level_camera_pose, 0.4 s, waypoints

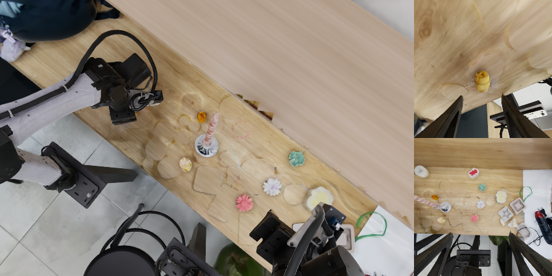R 164 554 -103, 29 88 38, 80 -1 -60, 92. L -244 799 201, -11 99 -2, 22 0 -98, 63. Camera 868, 0 99 14, 100 0 0
R541638224529588538580499440092 L439700300489599498522500402063

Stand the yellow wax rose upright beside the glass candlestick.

L439711301467594491528500404063
